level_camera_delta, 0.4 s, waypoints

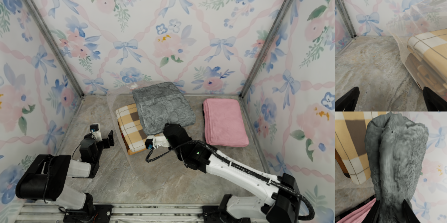R 3 618 406, -29 45 84, -14 -89 43, 29. L -354 786 488, -7 28 96, 100 2 7, 91. Camera 881, 0 78 63, 100 0 0

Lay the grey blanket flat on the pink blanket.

R673508528500522500471 L500500500500500500501
